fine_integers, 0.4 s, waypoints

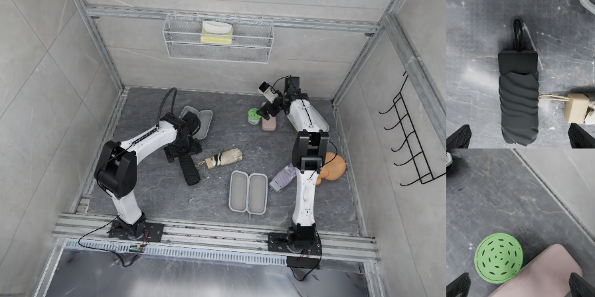R 588 -182 108, 46 53 -72, 81 -57 10, 94. L 299 153 88, 7 0 -100, 45 -89 3, 94. Camera -180 -24 985, 51 2 -86, 7 -100 2
58840,-18179,10751,-23605,-12818,-10246,9360,29904,15283,8755,30423,7239,1133,9360

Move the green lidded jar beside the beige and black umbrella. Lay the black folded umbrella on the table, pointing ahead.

58490,-16920,9936,-23066,-13432,-9196,9360,28858,14563,8925,30506,7591,-77,9360
